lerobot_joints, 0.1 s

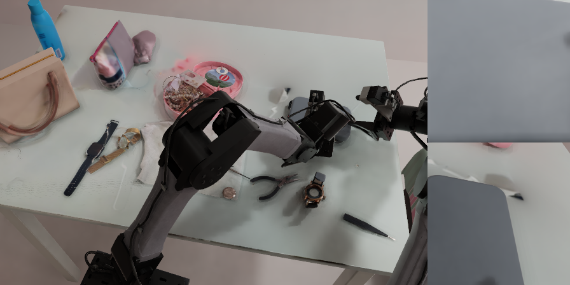R joints -7 134 101 -34 -62 -89, 520 -141 85, 30 86 -42, 91 -14 38, 65. L joints -39 122 78 -2 -20 -37, 453 -61 31, 70 -14 -70, 0 -98 19, 47. Camera -188 -3 843, 55 18 -81, 30 -95 -1
{"right_j1.pos": -7.3, "right_j2.pos": 133.5, "right_j3.pos": 101.4, "right_j4.pos": -33.5, "right_j5.pos": -62.1, "right_j6.pos": -88.6, "right_grip.pos": 70, "left_j1.pos": -39.2, "left_j2.pos": 122.4, "left_j3.pos": 77.6, "left_j4.pos": -2.5, "left_j5.pos": -19.6, "left_j6.pos": -36.6, "left_grip.pos": 51}

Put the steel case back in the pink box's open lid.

{"right_j1.pos": -7.3, "right_j2.pos": 133.5, "right_j3.pos": 101.4, "right_j4.pos": -33.5, "right_j5.pos": -62.1, "right_j6.pos": -88.6, "right_grip.pos": 70, "left_j1.pos": -39.5, "left_j2.pos": 119.3, "left_j3.pos": 76.7, "left_j4.pos": -6.2, "left_j5.pos": -19.7, "left_j6.pos": -36.6, "left_grip.pos": 52}
